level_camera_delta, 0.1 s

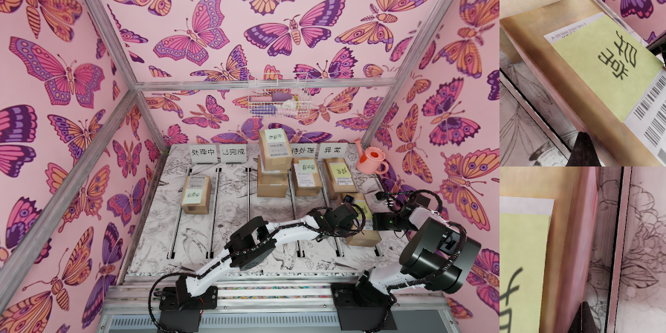R 488 832 364, -28 87 42, 96 25 12, 0. L 368 806 351, 63 67 38, 68 -25 -69, 0. Camera 887, -1 78 62, 100 1 0

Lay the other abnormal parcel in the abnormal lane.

R467509497500495518500 L520496498502502489500
